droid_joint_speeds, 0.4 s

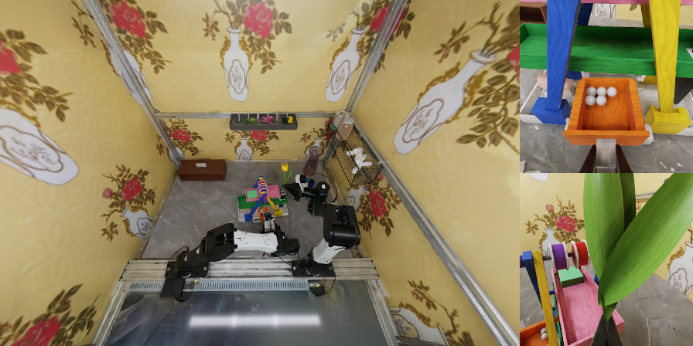R joints -7 95 35 67 -78 6, 342 -184 226, 33 94 3, 94 -33 2, 1. L joints -83 133 100 -68 -63 -102, 201 -84 97, 88 20 -43, 22 -98 1, 15. Camera -134 -53 893, 65 0 -76, 0 -100 -1

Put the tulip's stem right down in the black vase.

[-0.01, 0.21, -0.07, 0.26, 0.00, 0.02, 1.00, 0.00, 0.00, 0.00, 0.00, 0.00, 0.00, 1.00]
